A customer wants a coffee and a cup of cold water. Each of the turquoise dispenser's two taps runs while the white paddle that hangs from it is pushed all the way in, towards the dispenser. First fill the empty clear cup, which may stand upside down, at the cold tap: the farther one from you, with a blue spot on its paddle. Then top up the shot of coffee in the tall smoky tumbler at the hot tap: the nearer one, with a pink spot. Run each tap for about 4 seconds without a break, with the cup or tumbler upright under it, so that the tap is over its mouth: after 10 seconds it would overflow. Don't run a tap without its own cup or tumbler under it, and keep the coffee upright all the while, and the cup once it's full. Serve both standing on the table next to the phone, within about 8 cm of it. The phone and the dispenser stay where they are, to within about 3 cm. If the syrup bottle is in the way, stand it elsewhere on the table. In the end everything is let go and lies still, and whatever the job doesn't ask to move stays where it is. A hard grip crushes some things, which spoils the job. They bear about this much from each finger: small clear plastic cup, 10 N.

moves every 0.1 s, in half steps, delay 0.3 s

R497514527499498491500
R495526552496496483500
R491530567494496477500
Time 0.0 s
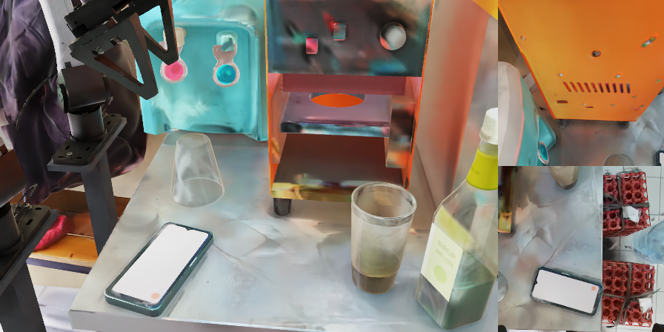C531 R476551381548588495488501401092 L469524464585551487484501401092

R494516565494500467500
R499514559495506462500
R503522557497508463500
R507512539498510470500
R508512533500512468500
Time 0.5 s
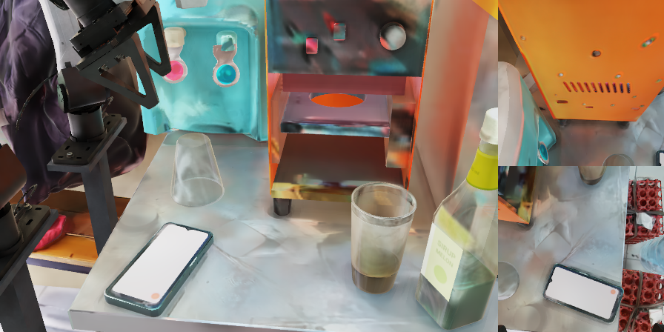C531 R472560395555583498497500400092 L469524464585551487484501401092

R507520534499512467500
R496534547499508467500
R500516532501510470500
R503512525502514467500
R504518527503516466500
